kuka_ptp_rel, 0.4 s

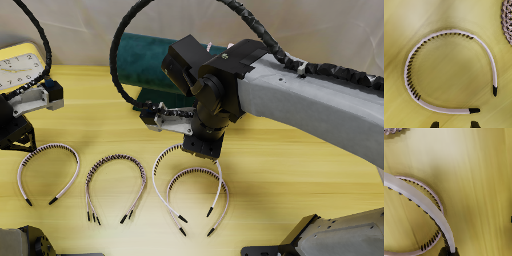R joints 40 81 59 -57 -1 -35, 210 -52 115, 14 15 -98, 96 -27 10, 4. L joints 17 84 63 -71 5 65, 226 284 112, -1 -9 -100, -74 -67 7, 25. Camera -58 -21 592, 54 -4 -84, -4 -100 2

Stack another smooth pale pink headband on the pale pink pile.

R: PTP_REL {A1 -0.35, A2 2.30, A3 0.65, A4 -2.04, A5 0.62, A6 2.20}
R: GRIP(0.0)
L: PTP_REL {A1 -0.01, A2 0.09, A3 -0.11, A4 0.26, A5 -0.20, A6 -0.03}
L: GRIP(26.1)
